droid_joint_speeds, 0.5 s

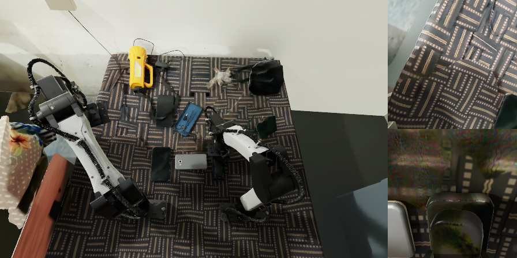R joints 25 89 52 -52 0 22, 229 -103 49, 2 0 -100, 5 -100 0, 32. L joints 38 77 98 -84 7 11, 229 364 313, 43 19 -88, 42 -91 2, 94. Camera -132 13 932, 49 0 -87, 4 -100 2

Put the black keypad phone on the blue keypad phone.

[0.00, 0.00, 0.00, 0.00, 0.00, -0.02, 0.78, 0.00, 0.00, 0.00, 0.00, 0.00, 0.00, 0.00]
